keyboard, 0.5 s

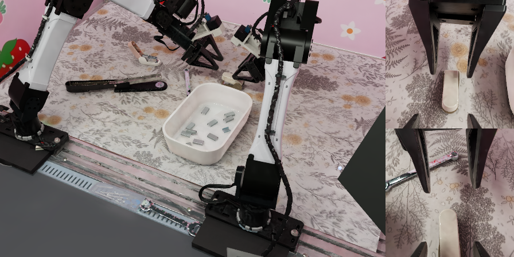R 123 734 1013, -72 61 33, 43 2 90, 45. L 56 721 1046, 79 54 -29, -34 -1 -94, 47. Camera 795, -1 69 73, 100 2 0

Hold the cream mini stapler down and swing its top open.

R> f1 w1 x1 L> d4 f11 s4 e2 l2
